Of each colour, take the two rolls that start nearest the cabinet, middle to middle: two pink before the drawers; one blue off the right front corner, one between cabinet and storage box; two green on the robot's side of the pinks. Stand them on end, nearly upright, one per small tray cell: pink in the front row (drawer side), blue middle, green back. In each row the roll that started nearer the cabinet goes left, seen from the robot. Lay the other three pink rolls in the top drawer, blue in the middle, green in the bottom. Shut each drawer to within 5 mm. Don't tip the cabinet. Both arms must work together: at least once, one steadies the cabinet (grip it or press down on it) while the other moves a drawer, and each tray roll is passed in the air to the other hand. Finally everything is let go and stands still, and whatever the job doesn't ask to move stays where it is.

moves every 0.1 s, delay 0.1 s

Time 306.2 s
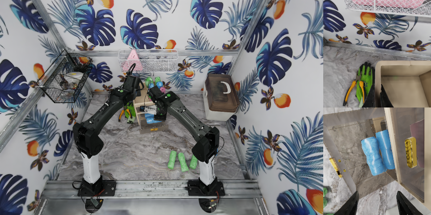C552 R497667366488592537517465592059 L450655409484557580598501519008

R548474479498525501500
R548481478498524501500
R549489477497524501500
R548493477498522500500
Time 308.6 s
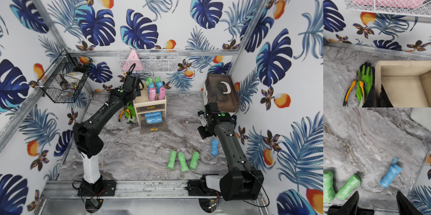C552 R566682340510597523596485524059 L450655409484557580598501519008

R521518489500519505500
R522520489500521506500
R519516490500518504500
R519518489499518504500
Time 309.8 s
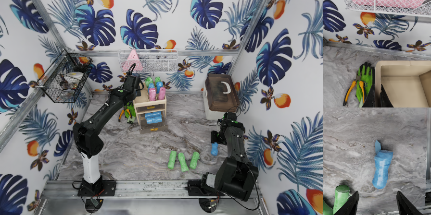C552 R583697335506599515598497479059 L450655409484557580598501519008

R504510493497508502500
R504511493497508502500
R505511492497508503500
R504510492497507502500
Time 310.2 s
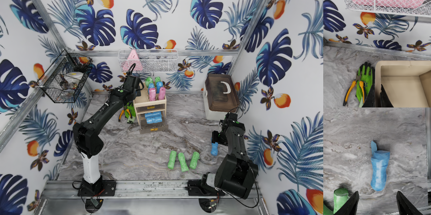C552 R585699335505599514596499473059 L450655409484557580598501519008

R501508492498505502500
R499506493498504501500
R498505492498503501500
R499505493498503501500
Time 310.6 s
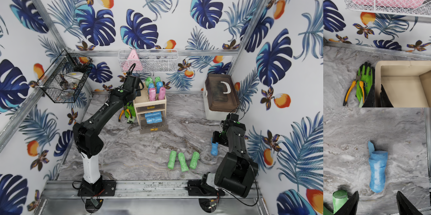C552 R585700335505599514596500471059 L450655409484557580598501519008

R498505492498503501500
R499505492498503501500
R498505492497503501500
R498505492497503501500
R498504492497502500500
R498504492498502500500
R498504492498502500500
R499504492498502500500
R499504492498502500500
R498504492498502500500
R498504492498502500500
R498504492497502500500
R498503492497502500500
R499503492498502500500
R499503492498502500500
R499503492498502500500
R498503492497502500500
R498503492498502500500
R498503492498502500500
R499503492497502500500
R499503492497502500500
R499508493498502500500
R500514494498502500500
R501527497497502500500
R502536500497502500500
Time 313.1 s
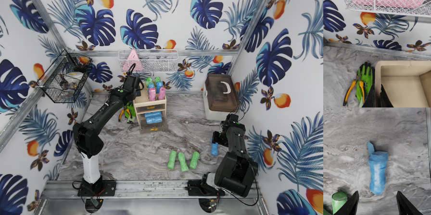C552 R586703335504599514596500471059 L450655409484557580598501519008

R502539501498502500500
R503537503
R503530503501503499500
R503525503502503498500
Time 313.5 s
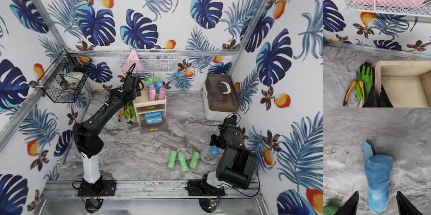C552 R586715336503599511596500471059 L450655409484557580598501519008

R502520501501502499500
R502518499
R501514498
R499511496
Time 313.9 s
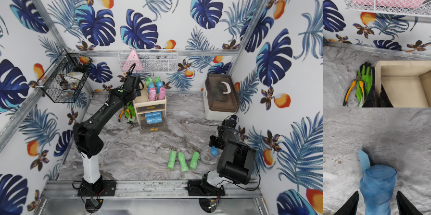C552 R587720337504599513595500470059 L450655409484557580598501519008

R499507494499502499460
R498506493499502500460
R498505492498502500460
R498505492498502500473
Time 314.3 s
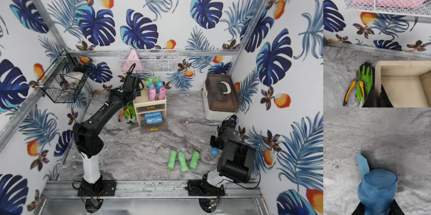C552 R587721338504599514595500470027 L450655409484557580598501519008

R498504492498502500474
R498504492498502500474
R498504492498502500474
R498498491498502500490
R498491490
R495476490498500500490
R493460490499498499490
R487452495501491498490
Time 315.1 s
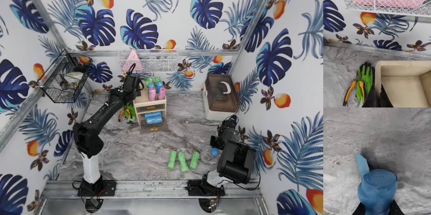C552 R586717337504599512595500470027 L450655409484557580598501519008

R481454496501485497490
R472464495499479497490
R468471494498476497490
R466473496499475497490
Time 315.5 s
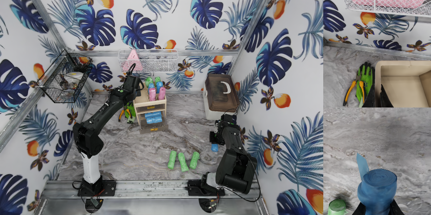C552 R579704339503599517599499489027 L450655409484557580598501519008

R466472500501474496490
R466470503502474496490
R465471504502475495490
R477478500501483496490
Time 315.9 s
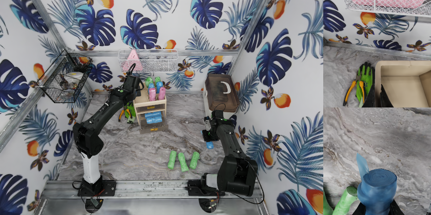C552 R567697342500598519598496517027 L450655409484557580598501519008

R477479500501483495490
R475478501501482495490
R478480502502485496490
R476480504502485496490
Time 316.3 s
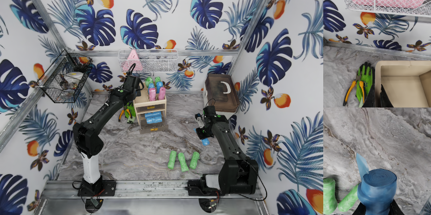C552 R557690345498597523593493537027 L450655409484557580598501519008

R474483503500484495490
R474483504500485495490
R471482506501484495490
R472482505501484495490
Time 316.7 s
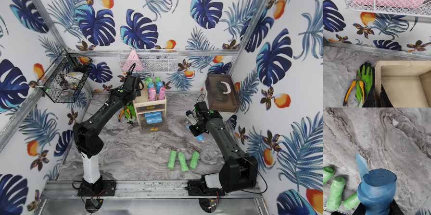C552 R547685348496597524585491552027 L450655409484557580598501519008

R472482506501484495490
R471482507502484495490
R471482507502484495490
R472484506501484495490
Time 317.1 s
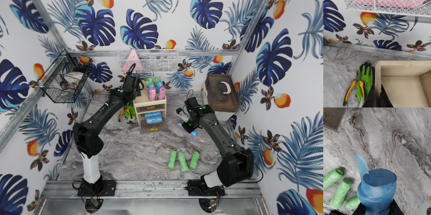C552 R535680352493597525574488566027 L450655409484557580598501519008

R471484507501483495490
R470484507502482494490
R473486506502484494490
R472486506502482494490
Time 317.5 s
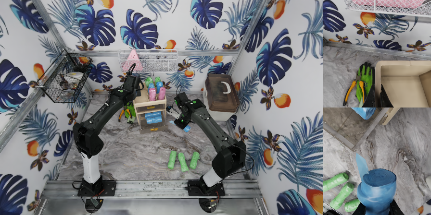C552 R522675356490596526559485579027 L450655409484557580598501519008

R472487507502481494490
R478490506502484494490
R476491505502482494490
R474490506502480494490
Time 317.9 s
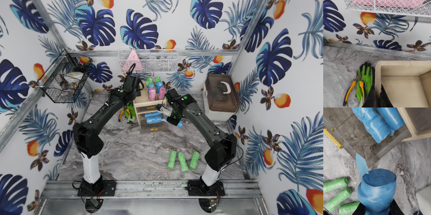C552 R512672359488596526544482588027 L450655409484557580598501519008

R479491505502484495490
R477494505502482494490
R476497504502479494490
R470498506503476494490
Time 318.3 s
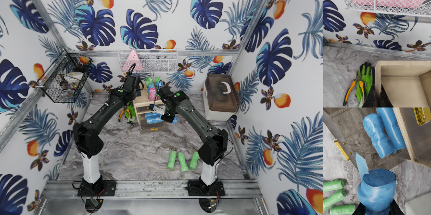C552 R503670363486595526525478594027 L450655409484557580598501519008

R472501505503476494490
R480502502501480494490
R485503500501483495490
R489504499501486496490
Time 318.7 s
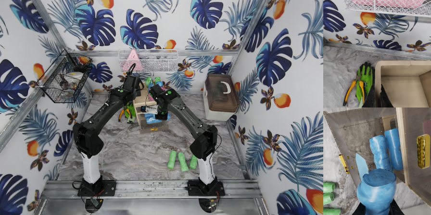C552 R493671366484595526504475597027 L450655409484557580598501519008

R490505497501487497490
R490504498501489498490
R490503500501491498490
R491502501501493499490
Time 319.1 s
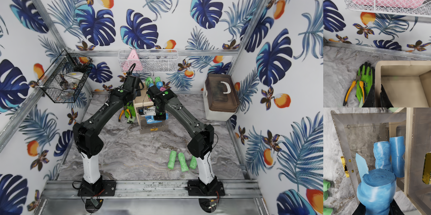C552 R491673366484596524492475596027 L450655409484557580598501519008

R491502501501493499490
R492503500501493499490
R492502500501493500490
R493501499501495500490
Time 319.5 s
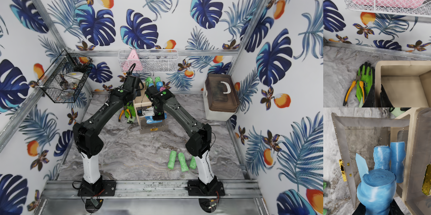C552 R489675367484596523486474596027 L450655409484557580598501519008

R495499499501497500490
R497499498
R497499499
R498499499
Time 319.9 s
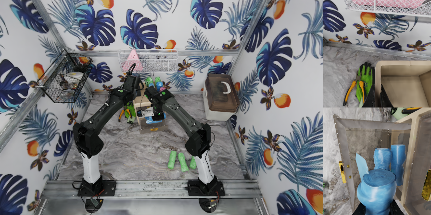C552 R488675367483596523484474595027 L450655409484557580598501519008

R498499499
R498499499
R498499499
R498499499
R498499499
R498499499
R499499499
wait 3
R500507499497500499490
R500516498494500499490
R501528496490499498490
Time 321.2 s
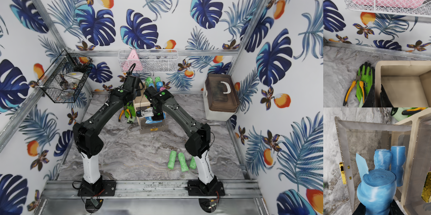C552 R487677366483596522483476596027 L450655409484557580598501519008

R502538495486499497490
R503538496488500498490
R504536498491500498490
R505528501495501499490
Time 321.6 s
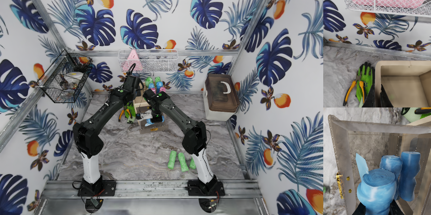C552 R486686366485598512482485597027 L450655409484557580598501519008

R502522505499500500490
R501516509503500501490
R502512511505501501490
R503505509505501501517
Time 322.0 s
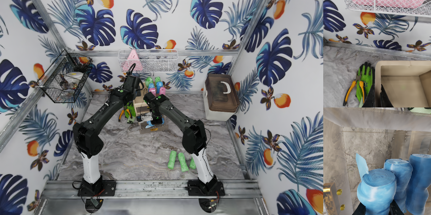C552 R485692367484598513481484597027 L450655409484557580598501519008

R504499507504501501517
R506495505503501500514
R507495503
R508495502
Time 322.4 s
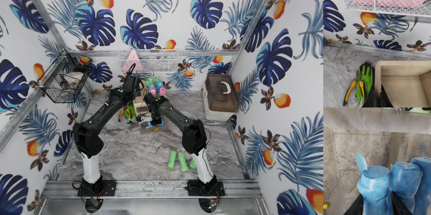C552 R484693368483597515481482596042 L450655409484557580598501519008

R508495501
R508490501503502499500
R509484502504502500500
R509468501508502501500
R508452500512502503500
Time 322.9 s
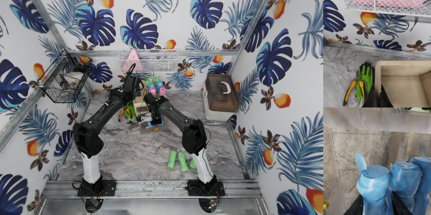C552 R485693369483597516481481596042 L450655409484557580598501519008

R510434495515505508526
R512422490517508512526
R513421483516511517513
R513428478514513519500
